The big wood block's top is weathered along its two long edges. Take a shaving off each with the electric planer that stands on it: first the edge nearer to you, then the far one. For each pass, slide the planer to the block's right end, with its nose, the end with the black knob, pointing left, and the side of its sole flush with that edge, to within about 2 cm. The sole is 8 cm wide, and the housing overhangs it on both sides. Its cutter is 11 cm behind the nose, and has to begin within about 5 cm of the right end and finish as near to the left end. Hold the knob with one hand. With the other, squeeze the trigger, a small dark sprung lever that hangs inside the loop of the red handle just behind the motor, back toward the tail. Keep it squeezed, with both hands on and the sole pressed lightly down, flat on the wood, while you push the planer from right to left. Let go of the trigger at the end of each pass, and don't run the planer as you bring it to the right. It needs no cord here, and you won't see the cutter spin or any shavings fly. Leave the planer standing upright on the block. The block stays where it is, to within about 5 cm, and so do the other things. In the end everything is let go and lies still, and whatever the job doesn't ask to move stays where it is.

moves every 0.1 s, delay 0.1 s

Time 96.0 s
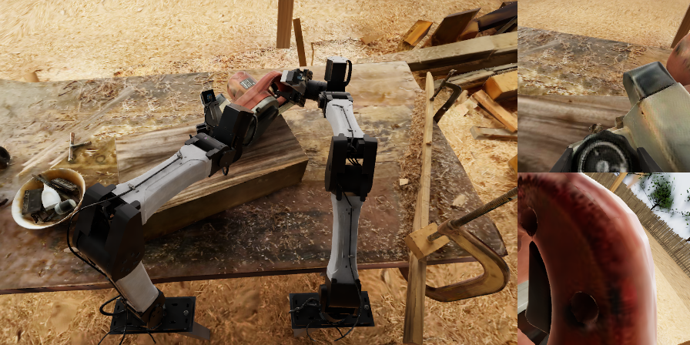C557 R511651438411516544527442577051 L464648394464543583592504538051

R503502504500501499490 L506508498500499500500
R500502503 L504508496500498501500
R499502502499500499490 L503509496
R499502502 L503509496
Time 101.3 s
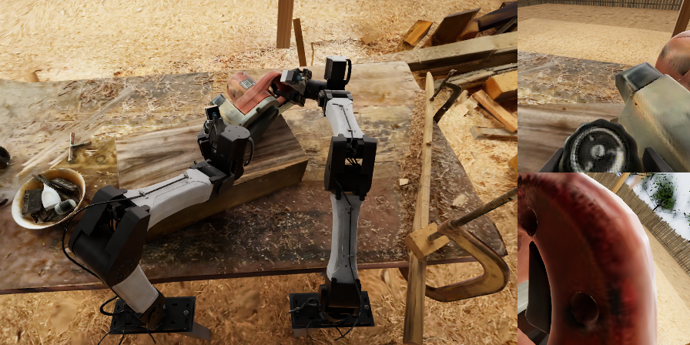C557 R510651438411517542525442577051 L466651393466523591594502534061

L497497501500500501490
L498497500500500501490
L500498500500500501490
L500497500500501501490
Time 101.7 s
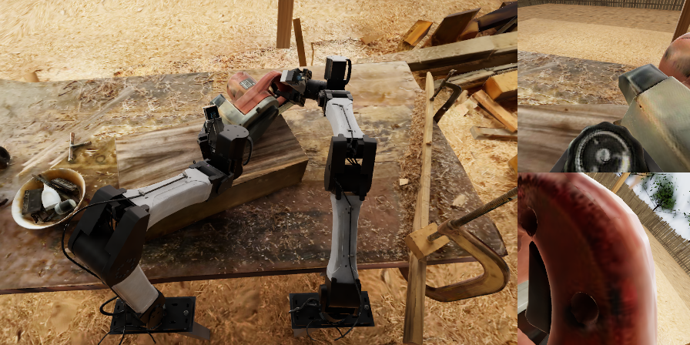C557 R510651438411517542525442577051 L465651393465523591594502535050

L500498500500501501495
L500498500500501501495
L500498500500501501495
L500498500500501501505
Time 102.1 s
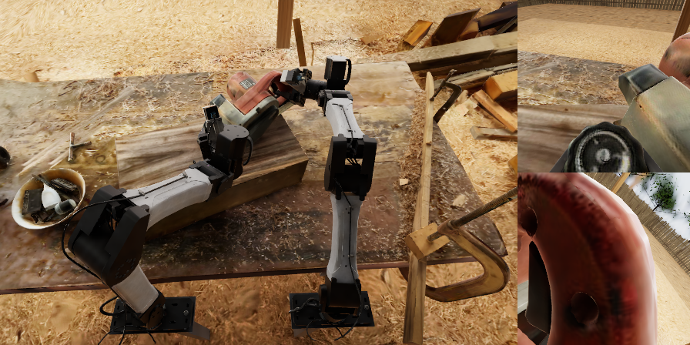C557 R510651438411517542525442577051 L465651393465523591594502535050

L500498500
L500498500
L500498500
L500498499
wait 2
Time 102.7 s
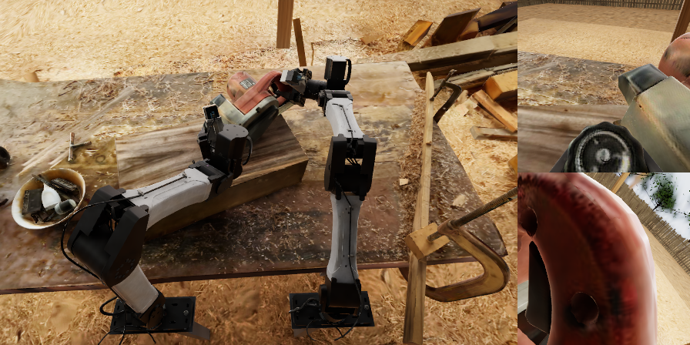C557 R510651438411517542526442577051 L465650393466524591594502535050

R515501506501507499490 L507500501501503500500
R529501511501513499490 L514501502502505500500
R535502512501516498490 L517502503503506499500
R538501514501516498490 L516503503502506499500
R541501516502516497490 L519505502502506498500
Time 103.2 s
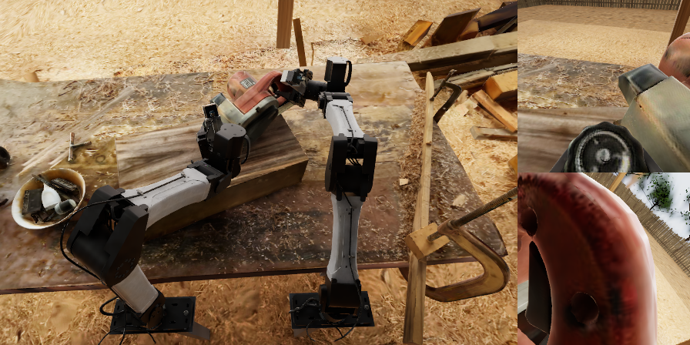C557 R511651438412516544528442576051 L464650394467523592594503533050

R541501515501515497490 L524504502502508496500
R541501514501514496490 L528504503502510495500
R544501515501515496490 L529504506502511495500
R547501516501517496490 L531504509502512495500
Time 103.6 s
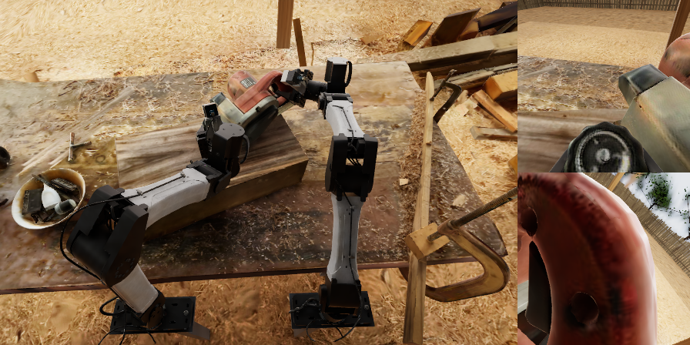C557 R511651438412516545529442577051 L464650395468522592595504532050

R551499517502518496490 L533504512502513495500
R553499517502519496490 L534504514502514495500
R555498517503520496490 L535504515502515496500
R557497517503520497490 L536504516501516496500
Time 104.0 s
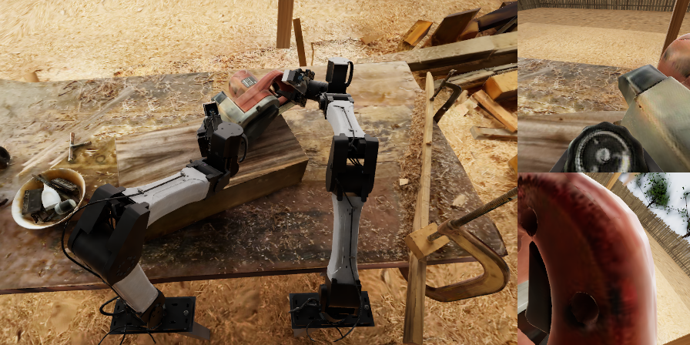C557 R512651438413516547530442576051 L465650396470522593595503530050

R558496517503521497490 L537504516501516496500
R559496517504521496490 L539504516501517496500
R559495516504521496490 L539505516500517496500
R560494516505521496490 L540506516500517496500
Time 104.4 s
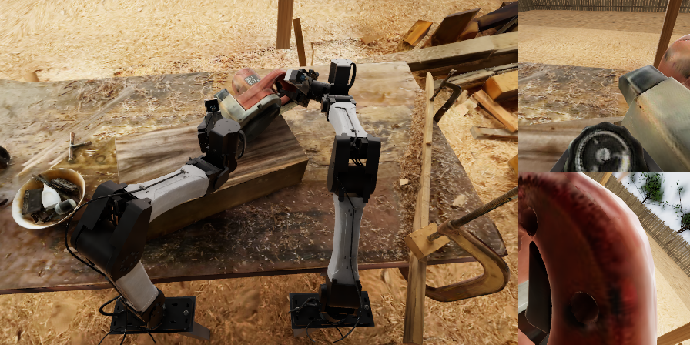C557 R515651439415515551534443574051 L465650399474521594596504526050

R560493515505521496490 L540506516500518496500
R560492515506521495490 L541508515500518496500
R560490514506521495490 L541508515500519495500
R560489514506521495490 L541509514499519495500
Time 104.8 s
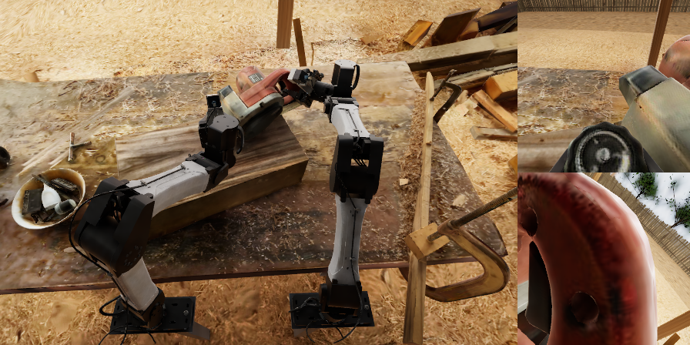C557 R519651440418515555538443573051 L467649403478521595598505521050

R560488513507522495490 L542509515499519496500
R560487512507522494490 L542510514499519496500
R560486512508522494490 L542511514499519496500
R560485511508522494490 L543511513499520496500
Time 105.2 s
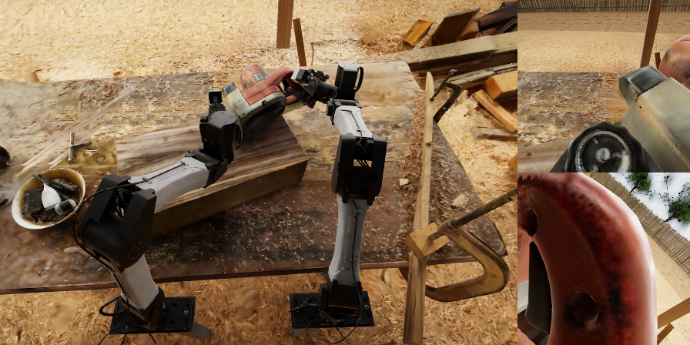C557 R522651441421515560543444571051 L468649407484521596599505516050

R560484510508522494490 L544512513498520496500
R560483510509522494490 L545513513498521496500
R560482509509522493490 L546513513498521496500
R559481508509522493490 L547514512497522496500
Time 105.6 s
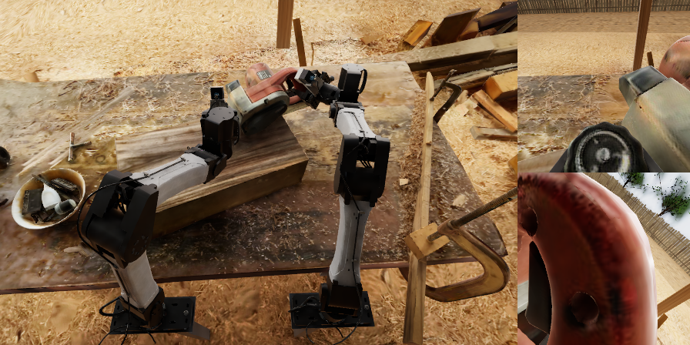C557 R526651441425515564547444568051 L470649410490521597599506509050

R558479507510522493490 L547515511497522496500
R558478506510522493490 L547516510497522496500
R556477506511520492490 L548517508496521495500
R555475507511519492490 L549518506496520495500
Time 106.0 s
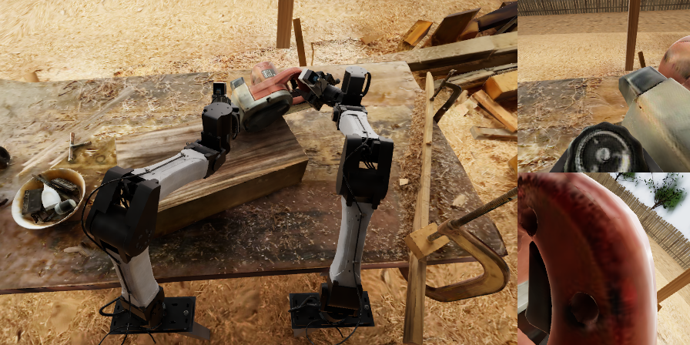C557 R530652441429515569552445565051 L472648414496521598600507502050

R554473508512517491490 L550518504496518495500
R552472508513515491490 L551519502496517495500
R551470509513514490490 L551520501496516495500
R550469509514513490490 L552520500496515495500
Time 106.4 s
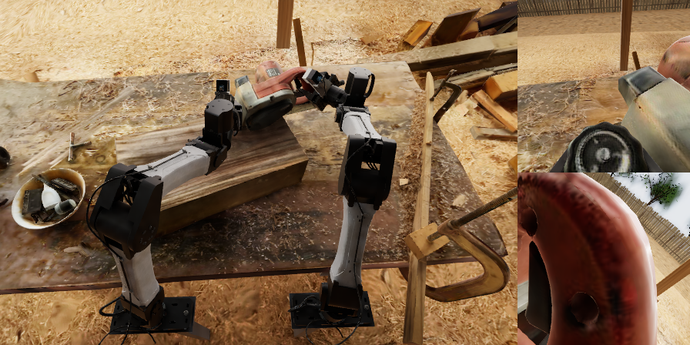C557 R533652441432515571555446564051 L475648416500521598600507498050

R549467509515512490490 L552521499496514495500
R547466510516511489490 L553521498495514495500
R545464510517509489490 L553522497495514495500
R544463510518508489490 L554522496495514495500
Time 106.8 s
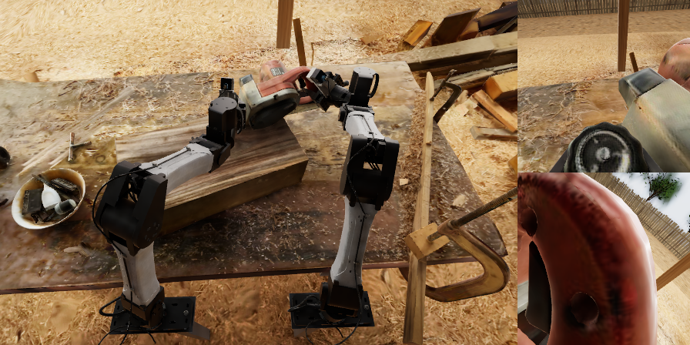C557 R537652441433517572556447564051 L478648418502520598600507497050

R543461510519508488490 L554523496495514494500
R542460509520507488490 L555524496495514494500
R541458509521507488490 L556524495494514494500
R539456508522506487490 L557525495494514494500
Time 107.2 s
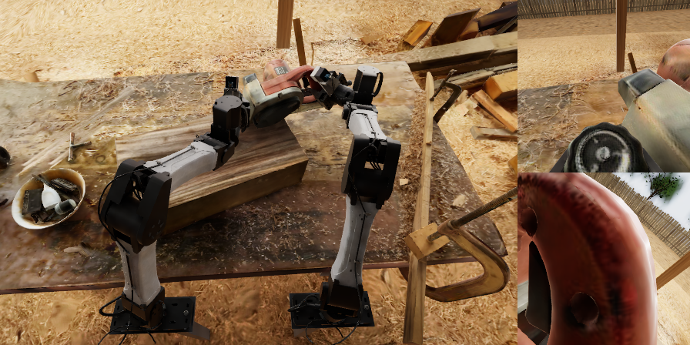C557 R540653443433517572556448564051 L481648419502520598600508496050

R538455508523506487490 L556525494494514494500
R537453508523505486490 L556526494494514494500
R537451508524505486490 L555527493494514494500
R537449507525505485490 L555527493494513493500
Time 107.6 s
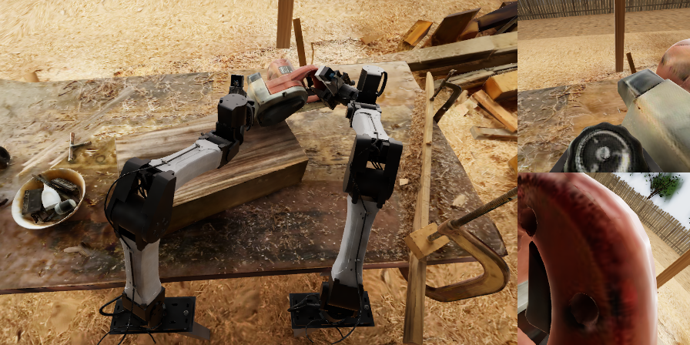C557 R543653444433517572556449565051 L484648421503520598600509496050

R528457505522504487490 L541524493494510494500
R520464503519503488490 L530522493495506494500
R514469502517502489490 L522521492496504494500
R514469502516502489490 L522521492496504494500
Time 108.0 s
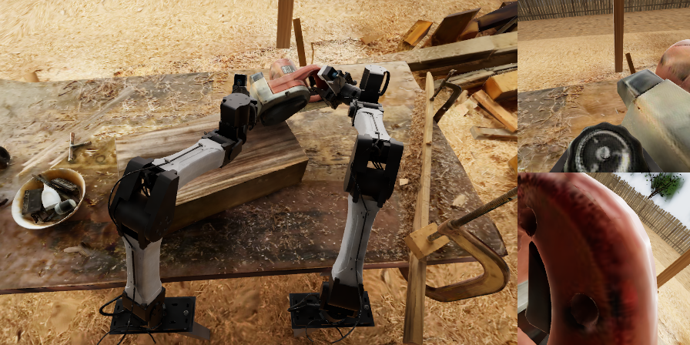C557 R544654444433517572556449565051 L486648421503520598599509495050

R511473501515502490490 L517519492496502494500
R508476500513501490490 L513518493496501494500
R507479500512501491490 L510518493497500494500
R505481500511501491490 L508517493497499494500
R503483499510500492490 L505516493497498494500
R502486499509500492490 L502515493497497494500
R500488499508499493490 L499515493497496494500
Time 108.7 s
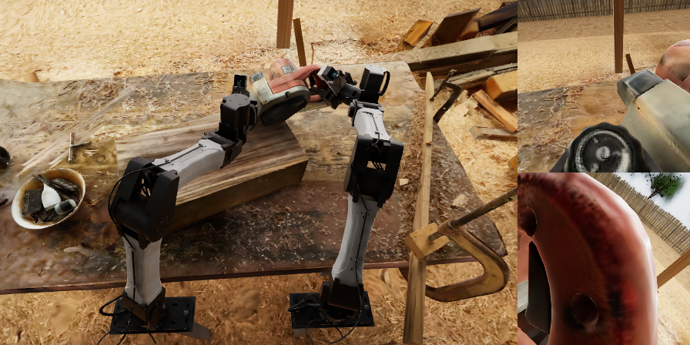C557 R544654444433517572556449565051 L486648421503519598599509495050

R499490499507499493490 L498514493497496495500
R500489499507499493490 L498514494496496495500
R500489498507500493490 L499514494496496495500
R500489499507500493490 L499514494496496495500
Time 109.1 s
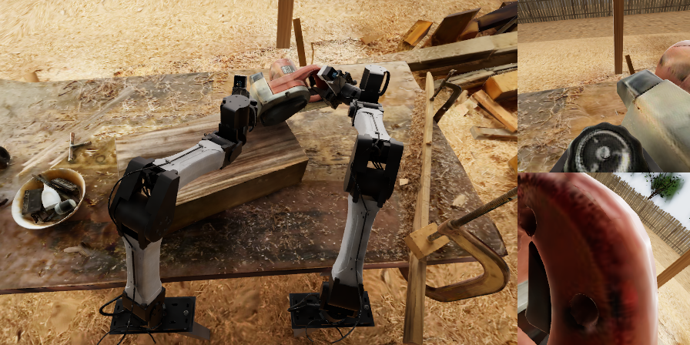C557 R544654444433517572556449565051 L486648421503518598599509495050

R500489499507500493490 L499514494496496495500
R501489498507500493490 L498514494496496495500
R501490499507500493490 L499514494496496495500
R501490499507500493490 L499514494496496495500
R501490499507500494490 L498513494496496495500
R501490499506500495490 L499512495496496495500
R501491500506500496490 L499511496496497496500
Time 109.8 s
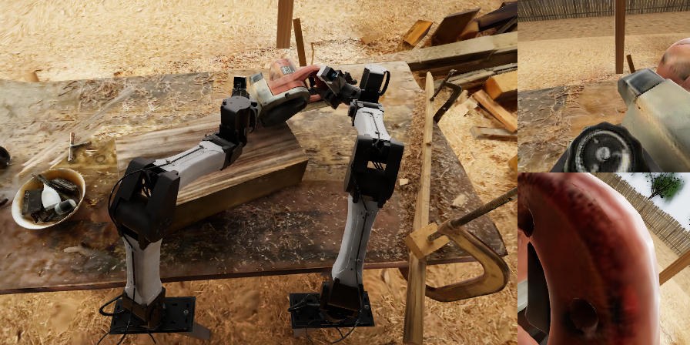C557 R544653444433518572555446564051 L485649420502519598600507497050

R500493500504499497490 L500509497497498497500
R501495501504499498490 L500508497497499499500
R501495501504499498490 L501508497497499499500
R501496501503499499490 L501507497
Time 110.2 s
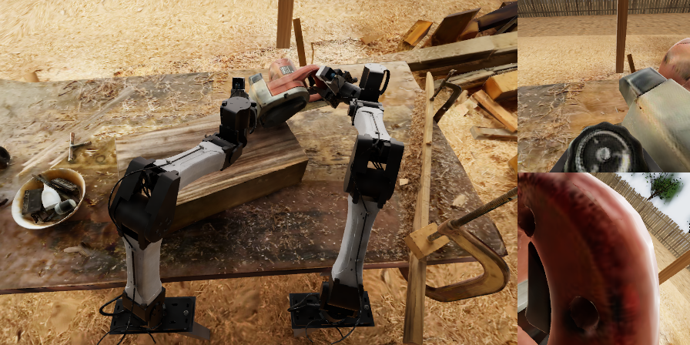C557 R544652444433518572554444563050 L485649420501520598600505498050

R501496501503499499490 L501507497
R501496501503499499490 L501507497
R501496501503499499490 L501507497
R501496501503499499490 L501507497
R501496501503499499490 L501507497
R501496501 L501507497
R501497501 L501506498
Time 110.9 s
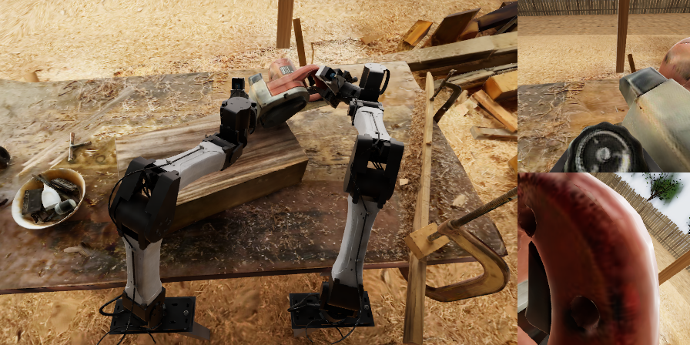C557 R544652444433518572553444563050 L485650420500520598600504499050

R501497501 L501506498
R502498500 L502506498
R502498500 L502505498
R502499500 L502505498
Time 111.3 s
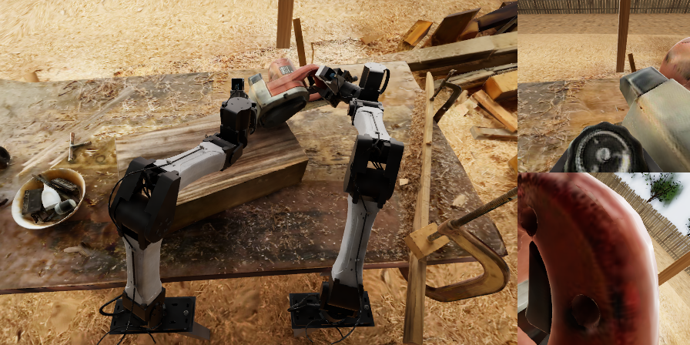C557 R543652444433517572553443563050 L485650420500520598600503500050

R502499500 L502504499
R502499500 L502504499
R502500500 L502504499
L502504499
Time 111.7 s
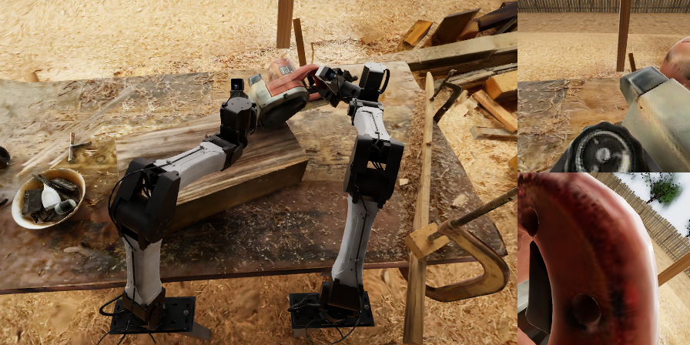C557 R543651444433517572552442562050 L485650419499521598600502500050

L501504499
L501504499
L502504499
L502504499
L501504499
L501504499
R509494501503504499490 L505506499499503502500
R517487503506506498490 L509508498498505502500
R524481504509509497490 L513511497497507502500
R531475505511512496490 L517513497496509502500
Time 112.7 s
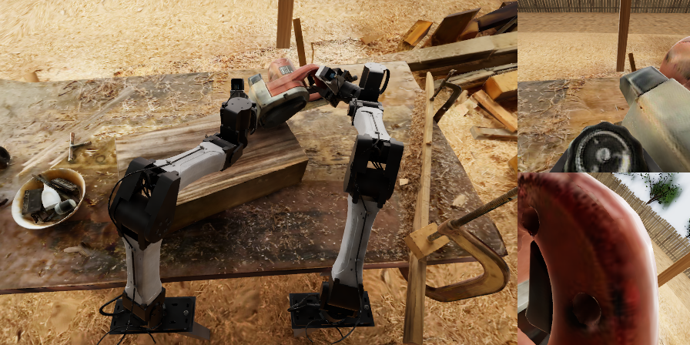C557 R543651444433517572552442562050 L485650419500521598600502500050

R527469504514510495490 L524515495496512501500
R522463503517508493490 L530518494495514501500
R522463503517507493490 L535517494495516500500
R523463502516507493490 L540516493496518499500
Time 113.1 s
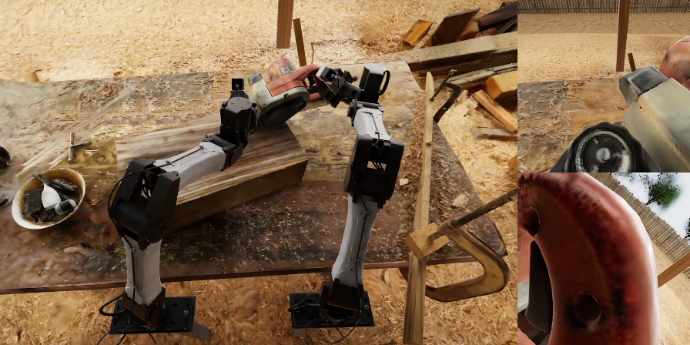C557 R544651444433516572553442562050 L485650419500521598600503499050

R525462503517507493490 L543517494496518499500
R528460504517507492490 L545517495496517499500
R530459505518507492490 L547517496496517499500
R533458506518507492490 L549518497495517499500
R534457507519507491490 L550518498496517499500
R534454507520507491490 L550519499496516499500
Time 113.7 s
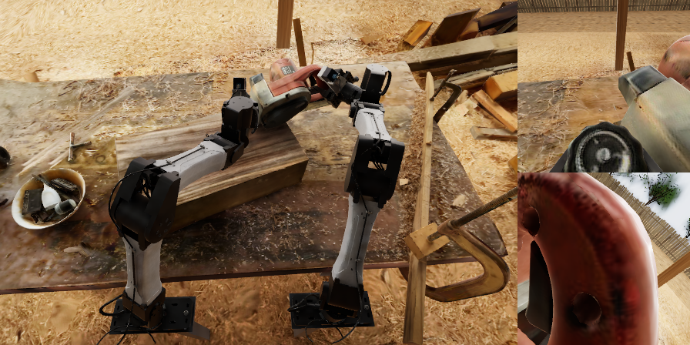C557 R545652444432515572553443562050 L486650419501522598600504498050

R533452508521507490490 L548520500497515498500
R533450508522507489490 L547520501497514498500
R532450509522507489490 L546521502497514498500
R531448509522507488490 L545521502497513498500
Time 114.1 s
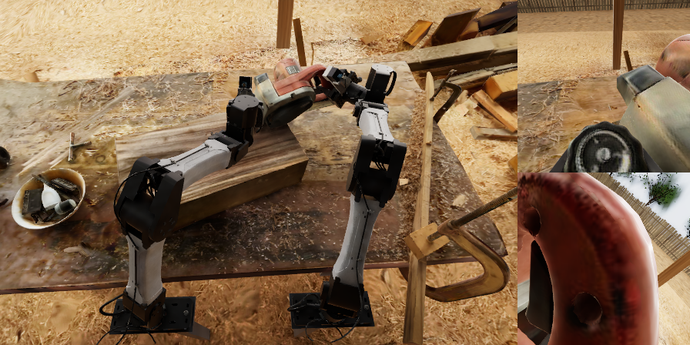C557 R549653445432515572554444563050 L490649420503522597600505496050

R522457506518506490490 L532518501498510498500
R513464504515505491490 L520516500498506497500
R507470503512505492490 L512514500499504498500
R507470503512505492490 L512514500499504498500
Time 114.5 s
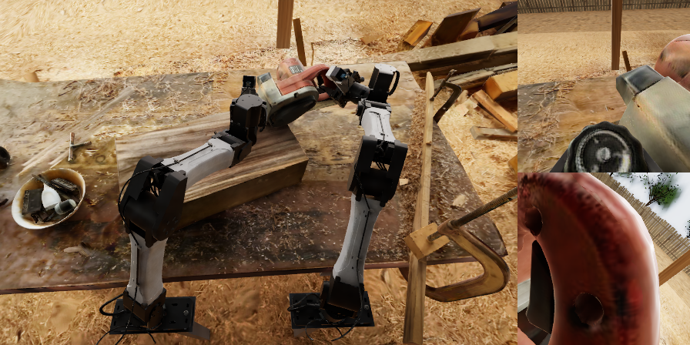C557 R550653445432515571554444563050 L492649420503522597600505496050

R504475502510504493490 L507512500499502497500
R502479502509504493490 L504511500499501497500
R500482501508504494490 L501511500499500497500
R498484501507503494490 L499510500500499497500
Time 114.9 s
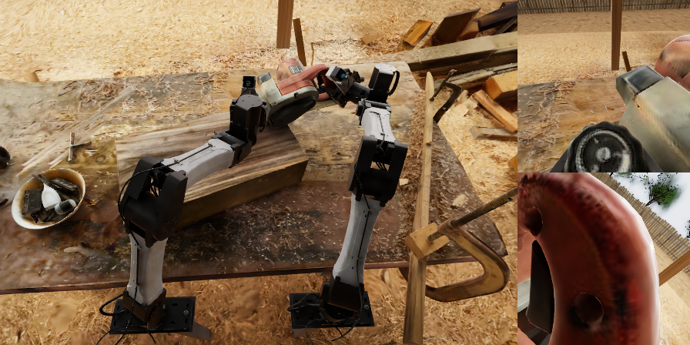C557 R550653445432515571554444563050 L492649420503522598600505496050

R497486501506503494490 L496509500500498497500
R495489501504503495490 L494508501499497497500
R494492500503503495490 L491507501499496498500
R493493500503502495490 L490507501499496498500
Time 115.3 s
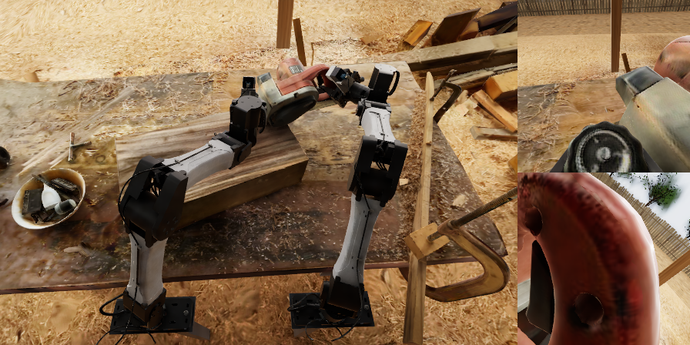C557 R550653445432515572554444563050 L492649420503520598600505496050

R493494500502502495490 L490507501499496498500
R493493500502502495490 L490507501499496498500
R493493500502503495490 L490507501498496498500
R493493500502503495490 L490507501498496498500
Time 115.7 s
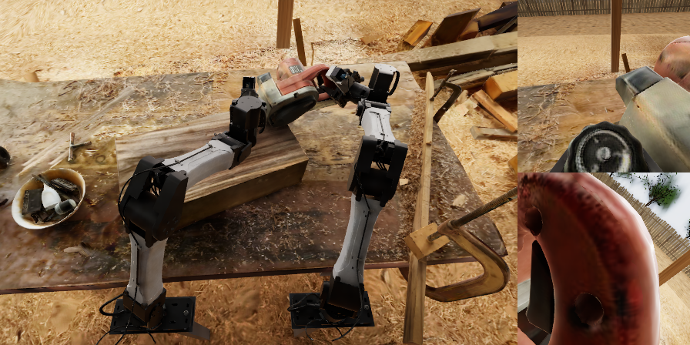C557 R550653445432515572554444563050 L492649420503520598600505496050

R493494500502503495490 L490507501498496498500
R493494500502503495490 L490507501498496498500
R493494501502502496490 L490507501498496498500
R493494502502502496490 L490506501499496499500
R496495502502502497490 L491505501499496499500
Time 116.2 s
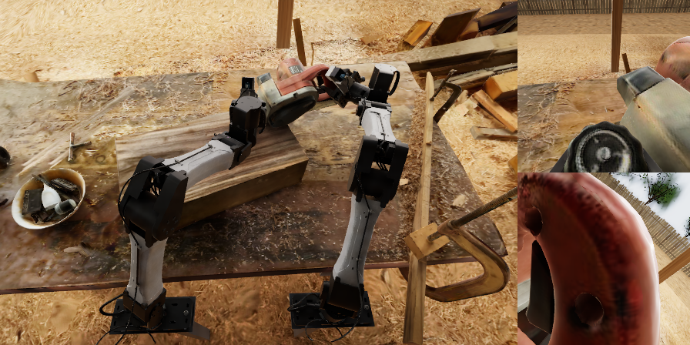C557 R550652445433516572553443562050 L492650420503520598600503496050

R497496502502502498490 L491505501499497500500
R497497503 L492504501499497500500
R497498504 L492504501499497501500
R497498504 L492504501499497501500
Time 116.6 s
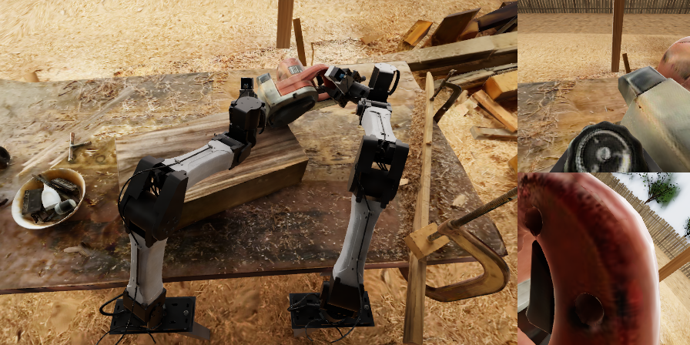C557 R550652444433516573553442562050 L491650420502520598600502497050

R498498504 L492504501499497501500
R498498504 L492504501499497501500
R498498504 L492504501499497501500
R498498504 L492504501499497501500
R498498504 L492504501499497501500
R498498504 L492504501499497501500
R498498504 L492504501499497501500
R499499502497502500530 L495503500499498501490
R500499501492504501530 L498503500499499500490
R501500499489504503526 L500503500
R490507490488494507500 L498504502
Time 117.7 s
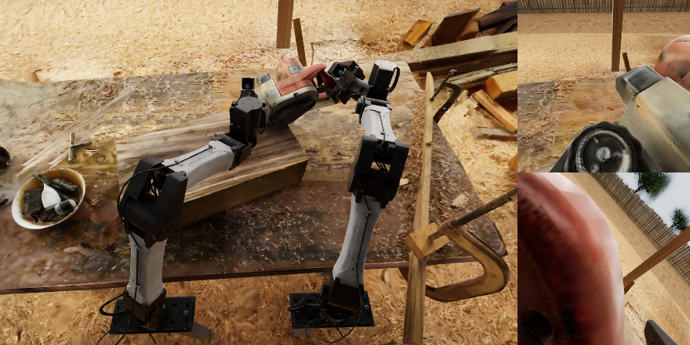C557 R554650448444519580557439554078 L492650419502521598600503497050

R487505486490490508500 L497504503
R485503485493488508500 L497504504
R485502484494487509500 L497504504
R484501484495486509500 L497504504
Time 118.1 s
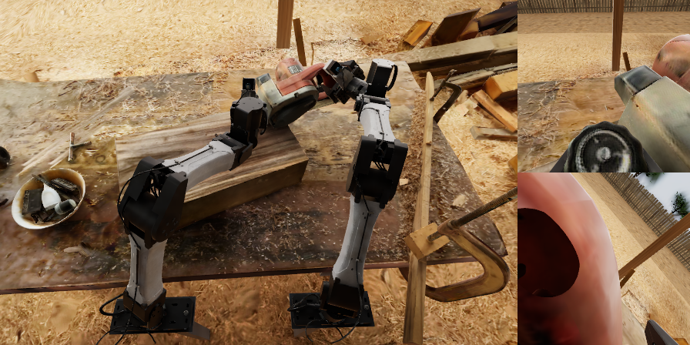C557 R554651449448523582559441554079 L492650419502521598600504497050

R484501484495485509500 L497504504
R482501485495485509500 L498503504
R482501485496486508500 L499503503
R482500487498486507500 L500503503
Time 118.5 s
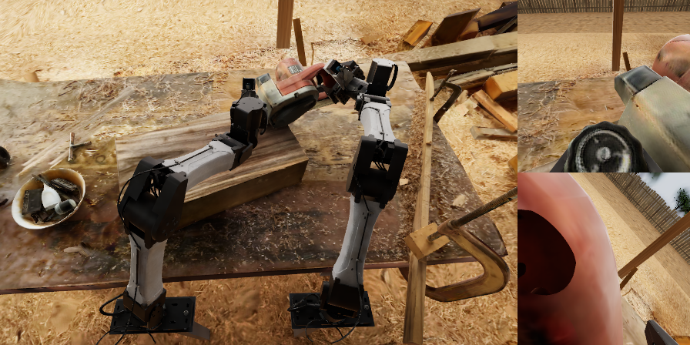C557 R554652448448525582560443556079 L492650419502521598600504497050

R483499488499486506500 L500503502
R484498489500487505500 L500503502
R485498491501489504500 L500503502
R487499494502491503500 L500503502
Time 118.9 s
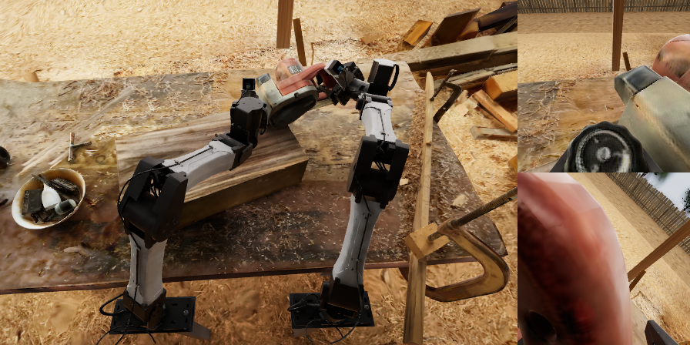C557 R553652446443525578559447560079 L492650419502521598600503497050

R490500495501493503500 L500503502
R493500497501495502500 L500503502
R496501499501497501500 L501502502
R498502500 L501502502
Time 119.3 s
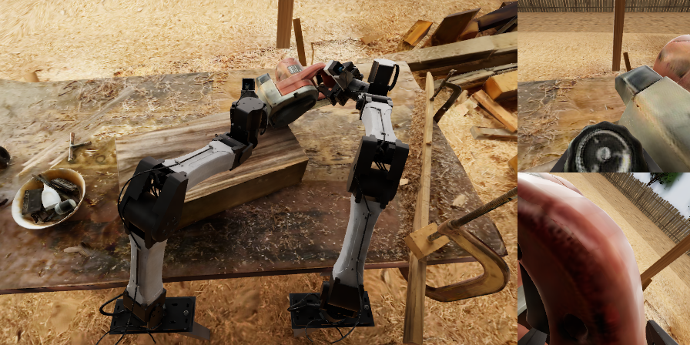C557 R550651445438523575557448564079 L492650419502521598600502498050

R500503501 L501502502
R501504501 L502502502
R501505501 L502501501
R500506501 L502501501
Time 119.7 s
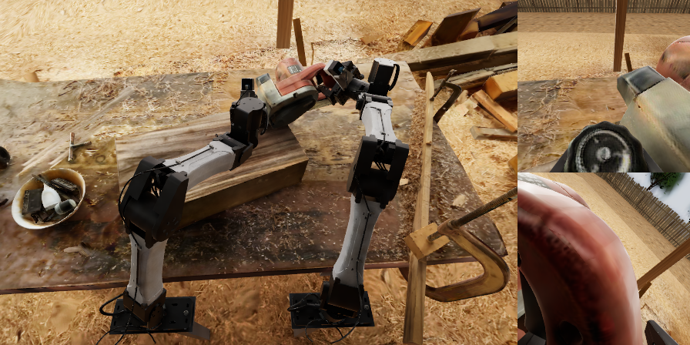C557 R550650445437522574556447564079 L492650419500521598600502499050

R501506501 L502501500
R501506501 L502501500
R501506501 L502501500
R501506501 L502501500
R496508496 L502501500
R493510492 L502501500
R493506491 L503501500
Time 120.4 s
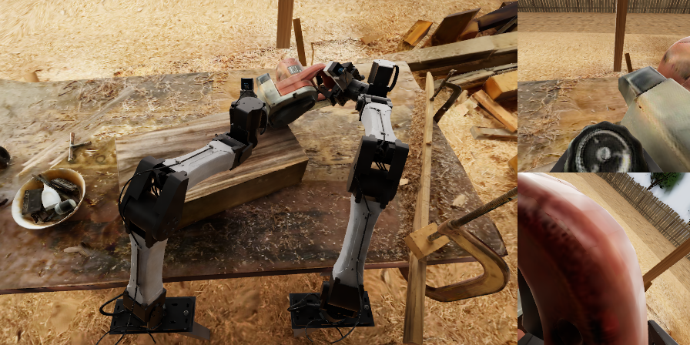C557 R550651444437521574556447563079 L491650420501521598600502499050

R493501490497501500500 L502502499
R492497490496501500500 L502502499
R491495491496501500500 L502502499
R490491491496500500500 L502502500
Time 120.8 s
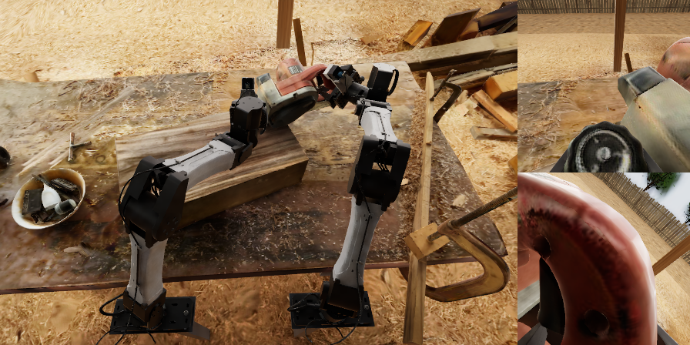C557 R550651442438521576557446562079 L492650420501521598600503498050

R491489494497500500500 L502502499
R492489495 L502502499
R492488496 L502502499
R492488496 L502502499
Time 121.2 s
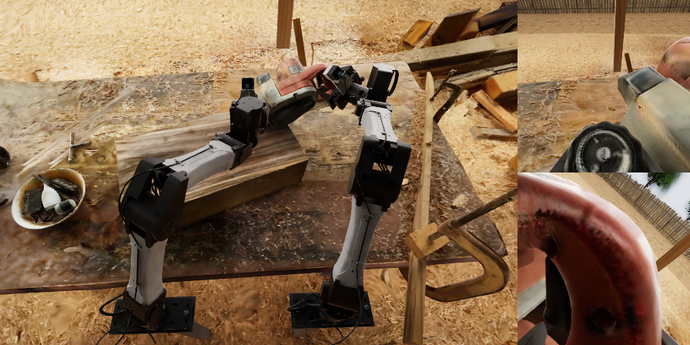C557 R550652442438522576558447562079 L492650420501521598600503498050

R492488496 L501502500
R492488496 L501502500
R492488496 L501502500
R493488497 L501502499
R495488498 L502502499
R498488499 L502502499
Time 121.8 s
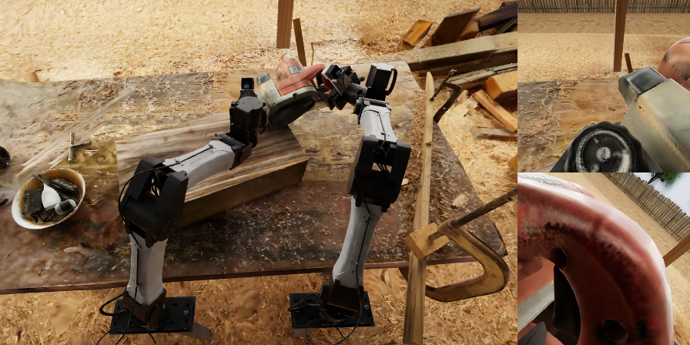C557 R548652441438524575558450564079 L491650420501521598600502499050

R499489500503499499500 L502501499
R499490500503499499500 L502501499
R500491500503499499500
R501493500503499500500
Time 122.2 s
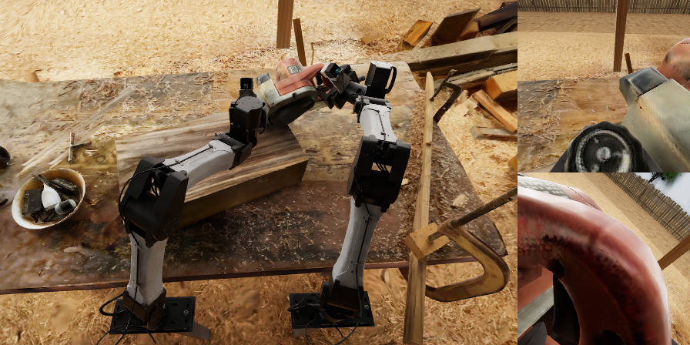C557 R548651441438525575558450565079 L491650420500521598600501499050

R503494500
R503495500
R503495500
R502497501
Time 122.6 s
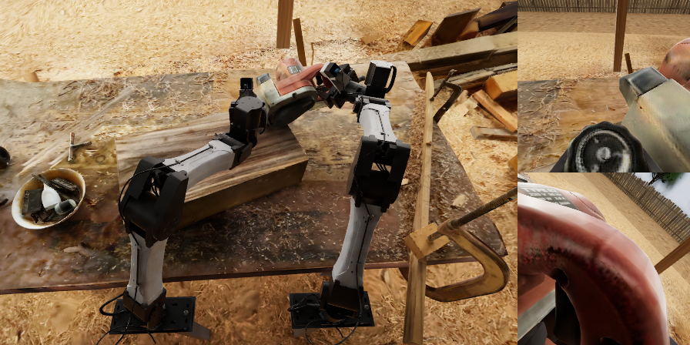C557 R547650441437524574557449565079 L491650420500521598600501499050

R502498501
R501498500
R501500500
hold
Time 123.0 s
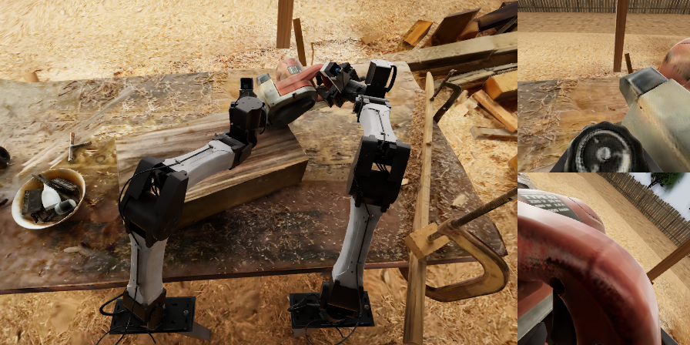C557 R547649441437523574557448564079 L491650420501521598600502499050

R501502500
R501502500
R501502500
R501502500
R501502500
R501502500
R501502500499500500495
R501502500499500500495
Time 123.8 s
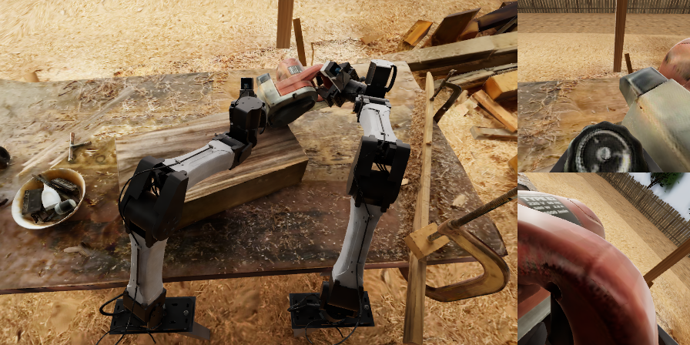C557 R547648441437523574557448564078 L491650420501521598600502499050

R501502500499500500491
R501501500499500500491
R500502500500500500491
R500502500500500500491
